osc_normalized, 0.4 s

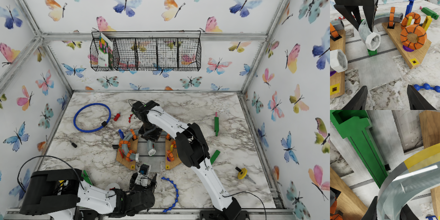R 347 12 57, -2 1 -100, -38 -92 0, 29. L 171 13 58, 84 -31 -43, -35 -94 0, 60. Camera -122 -60 883, 63 0 -78, 0 -100 0

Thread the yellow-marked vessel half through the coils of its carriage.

[0.020, -0.005, -0.003, -0.006, 0.004, -0.063, 1.00, 0.000, 0.000, 0.000, 0.000, 0.000, 0.000, -0.28]
